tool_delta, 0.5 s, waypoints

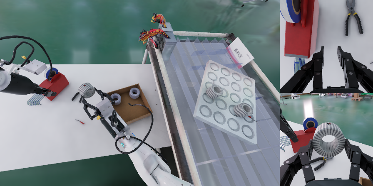R -153 524 264, -67 11 74, 74 0 67, 62. L -355 602 290, 11 94 32, 94 1 -35, 26. Camera 717, 14 87 47, 99 -15 0

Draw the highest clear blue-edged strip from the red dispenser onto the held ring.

R500501500500500499483 L471456462498495506499
